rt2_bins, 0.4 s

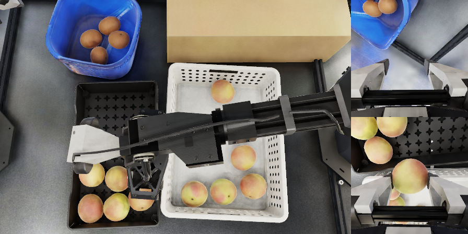R -49 36 115, 0 1 -100, 100 -8 0, 50. L 246 324 182, 43 -25 -87, -34 85 -41, 61. Camera -127 -1 691, 28 -3 -96, -1 -100 2

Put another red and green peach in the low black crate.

0 128 137 97 127 128 141 73 128 128 128 128 128 128 2
